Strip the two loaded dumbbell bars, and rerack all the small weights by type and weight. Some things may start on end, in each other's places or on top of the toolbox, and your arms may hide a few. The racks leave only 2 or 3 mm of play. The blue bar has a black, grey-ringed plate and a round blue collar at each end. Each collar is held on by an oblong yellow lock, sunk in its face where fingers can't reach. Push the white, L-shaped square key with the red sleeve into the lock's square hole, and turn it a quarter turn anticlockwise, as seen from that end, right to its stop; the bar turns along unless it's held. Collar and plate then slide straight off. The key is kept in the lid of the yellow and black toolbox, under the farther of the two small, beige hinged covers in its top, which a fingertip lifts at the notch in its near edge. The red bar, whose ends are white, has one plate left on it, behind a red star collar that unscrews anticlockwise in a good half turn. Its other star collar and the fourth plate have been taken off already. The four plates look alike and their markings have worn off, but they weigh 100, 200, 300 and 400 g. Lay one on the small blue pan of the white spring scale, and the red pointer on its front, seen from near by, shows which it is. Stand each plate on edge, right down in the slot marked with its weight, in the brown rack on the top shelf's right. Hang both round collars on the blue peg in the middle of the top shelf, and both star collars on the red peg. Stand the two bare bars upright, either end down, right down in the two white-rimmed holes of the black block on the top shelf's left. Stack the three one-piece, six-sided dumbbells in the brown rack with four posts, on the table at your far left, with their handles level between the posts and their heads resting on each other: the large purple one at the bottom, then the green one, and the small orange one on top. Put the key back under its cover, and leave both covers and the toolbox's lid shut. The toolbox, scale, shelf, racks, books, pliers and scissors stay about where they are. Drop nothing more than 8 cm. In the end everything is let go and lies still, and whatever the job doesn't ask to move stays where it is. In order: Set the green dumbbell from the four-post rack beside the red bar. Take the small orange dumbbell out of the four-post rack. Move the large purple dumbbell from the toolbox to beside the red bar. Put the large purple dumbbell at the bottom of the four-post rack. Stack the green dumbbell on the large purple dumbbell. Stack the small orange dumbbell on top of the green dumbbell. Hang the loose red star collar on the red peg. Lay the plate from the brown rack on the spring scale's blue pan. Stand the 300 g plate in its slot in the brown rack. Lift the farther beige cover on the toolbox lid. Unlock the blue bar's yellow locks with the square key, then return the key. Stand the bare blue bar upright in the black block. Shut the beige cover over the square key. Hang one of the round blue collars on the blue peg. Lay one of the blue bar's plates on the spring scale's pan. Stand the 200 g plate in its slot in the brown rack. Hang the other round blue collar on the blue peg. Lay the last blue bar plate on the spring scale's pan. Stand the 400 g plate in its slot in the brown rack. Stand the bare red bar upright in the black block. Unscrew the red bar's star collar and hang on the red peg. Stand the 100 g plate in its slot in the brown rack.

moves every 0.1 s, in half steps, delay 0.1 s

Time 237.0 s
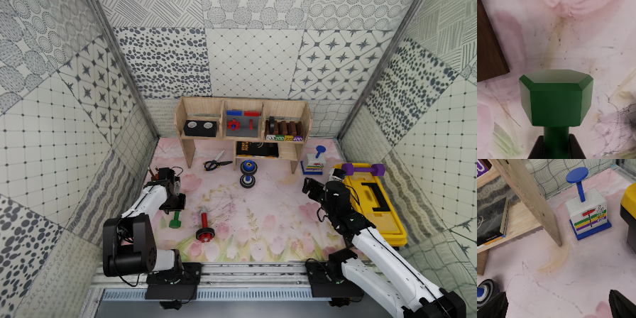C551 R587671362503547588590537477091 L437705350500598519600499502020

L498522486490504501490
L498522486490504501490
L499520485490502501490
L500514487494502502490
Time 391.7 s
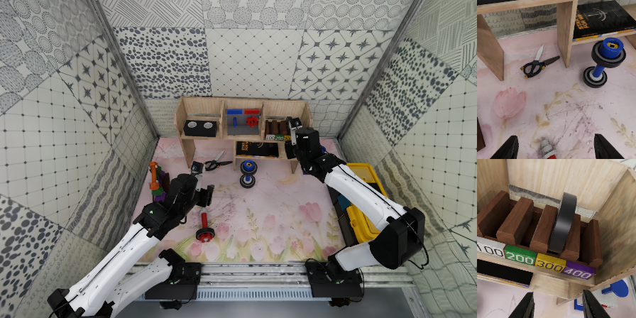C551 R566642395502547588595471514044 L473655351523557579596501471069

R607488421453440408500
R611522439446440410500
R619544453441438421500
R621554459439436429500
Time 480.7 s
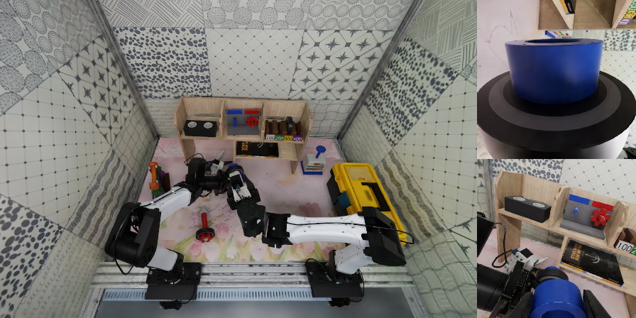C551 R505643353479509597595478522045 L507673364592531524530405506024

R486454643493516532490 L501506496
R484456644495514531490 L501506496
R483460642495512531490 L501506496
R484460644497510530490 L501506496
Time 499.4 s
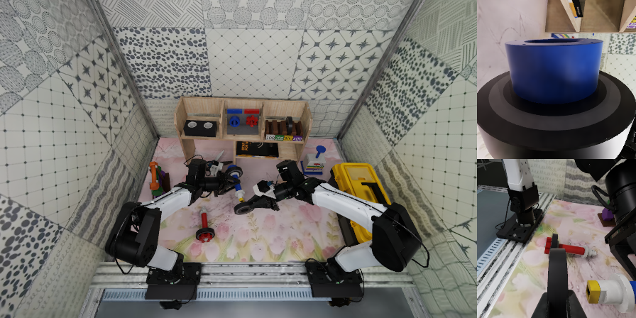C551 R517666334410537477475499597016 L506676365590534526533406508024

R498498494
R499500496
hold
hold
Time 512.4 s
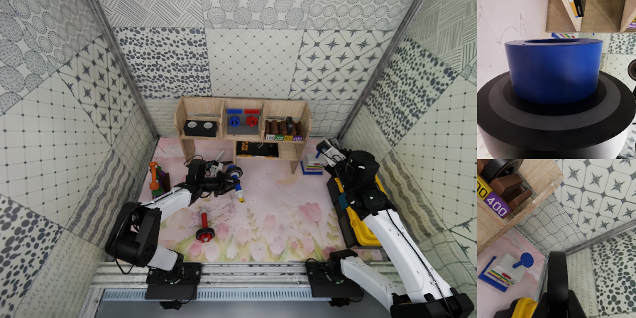C551 R593625371510524597567427511016 L506676364590534526533406509024

R421408439508494565490
R394434459504486564490
R380452480503484566490
R381452495503490568490
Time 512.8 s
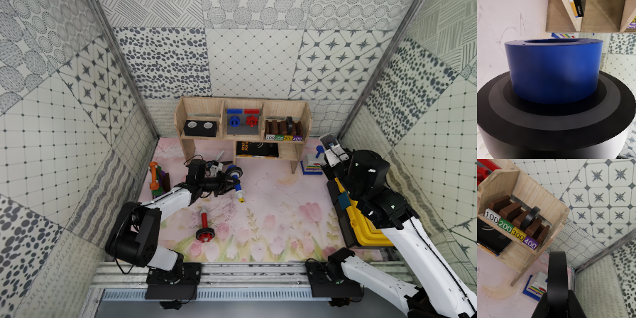C551 R578617362493526596582447520016 L506676364590534526533406509024

R403448532503508568490
R419442562506524570490
R450438605508542569490
R469434632512556568490
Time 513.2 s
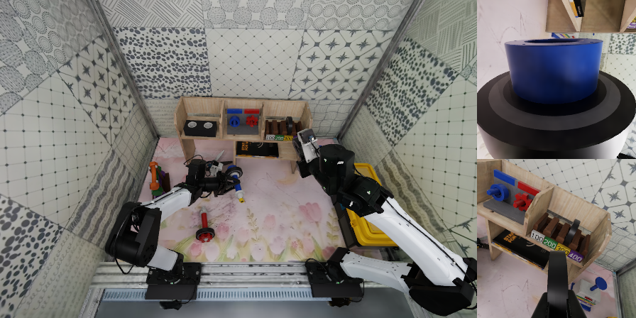C551 R558621367485534593592470525016 L506676364590534526533406509024

R472430646517554564490
R472432648521550558490
R483442628522532543490
R491452608524516528490
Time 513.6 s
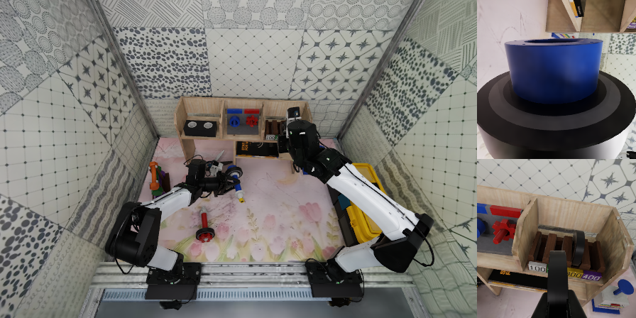C551 R550622389500536593599490504016 L506676364590534526533406509024

R505456593523510518490
R506452590521506514490
R504448589523504512490
R504448585522502510490
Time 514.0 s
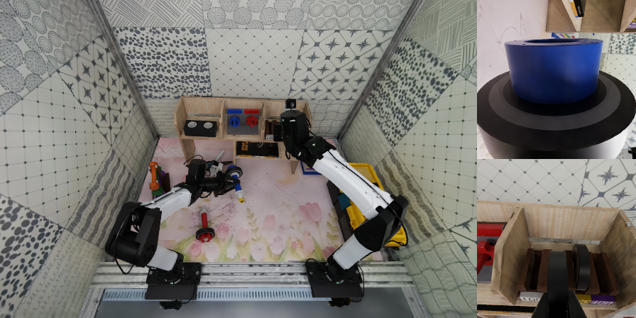C551 R551626406505536593600495496016 L506676364590534526533406509024

R503450568521502508490
R500446557521500508490
R495442537521498508490
R495438525523498507490
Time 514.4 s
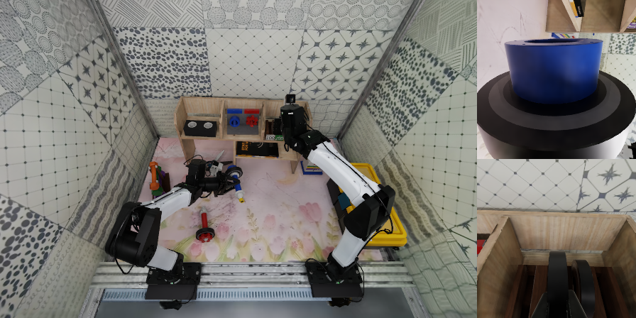C551 R553628413506537593600496495016 L506676364590534526533406509024

R495436518523500507490
R497436516523500507490
R499438515523500505490
R499438515521500506490
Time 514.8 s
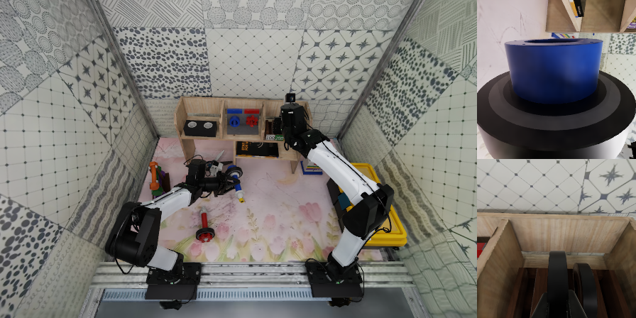C551 R553627414505536593600497495016 L506676364590534526533406509024

R498442513521500506490
R497454511516502505490
R498474507509502503490
R501490504
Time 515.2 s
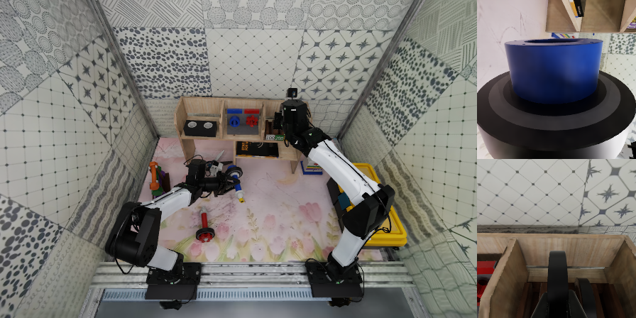C551 R552621415504529596600499496016 L506676364590534526533406509024

R503502503
R503506501
R503506501
R502504499
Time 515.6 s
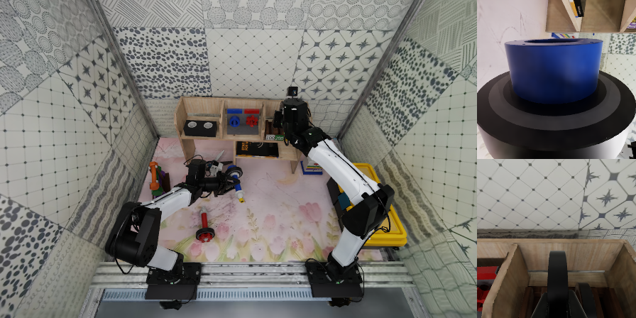C551 R552620416504528596600500495016 L506676364590534526533406509024

hold
hold
hold
hold
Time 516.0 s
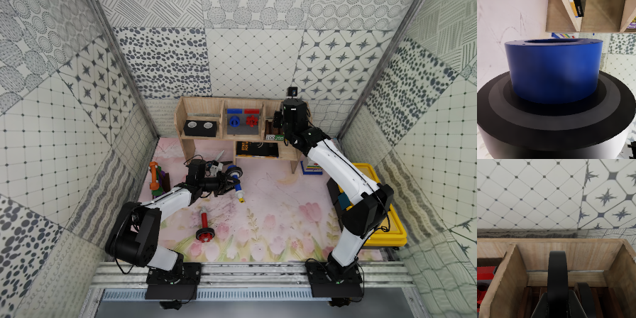C551 R552620416505528596600499495016 L506676364590534526533406509024

R503504495503500501490
R503506491
R503510489505500503490
R503510482508500504490
R502510480508500504490
R504504480510500505490
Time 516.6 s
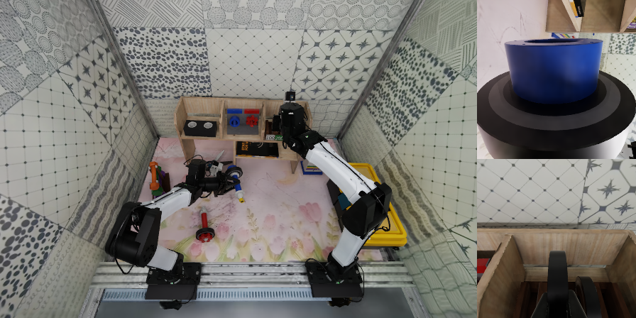C551 R552626417506530595600498494016 L506676364590534526533406509024

R502498480510500505490
R500500481510500505490
R498508482508498506490
R500518481506498504490
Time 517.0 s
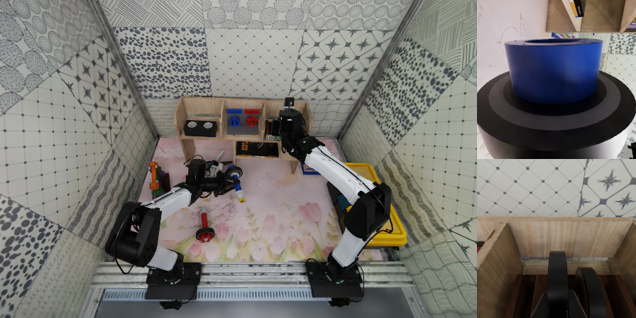C551 R552631416507529596600498494016 L506676364590534526533406509024

R501508483506498504490
R501504483506498504490
R501500485508500504490
R501504483508500504490
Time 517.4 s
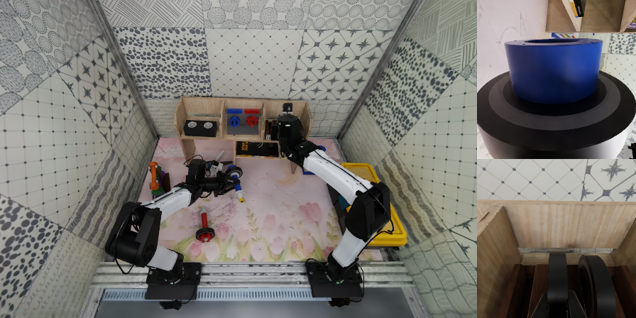C551 R552637416506530595600498494016 L506676364590534526533406509024

R501502483506498504490
R500496487506498504490
R499498490
R498502494
